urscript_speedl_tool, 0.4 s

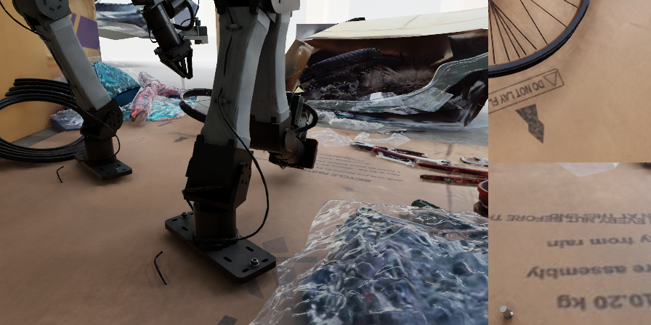R 141 296 868, 39 45 80, 90 0 -44, 4. L -159 120 1062, 36 88 31, 64 0 -77, 25. Camera 321, 0 34 94, 100 0 0

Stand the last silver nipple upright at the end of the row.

speedl(in_tool([-0.017, -0.004, 0.010, -0.03, -0.01, 0.02]), a=5) # right
rq_move(248) # right
speedl(in_tool([0.000, 0.000, 0.000, 0.00, 0.00, 0.00]), a=5) # left
rq_move(182) # left
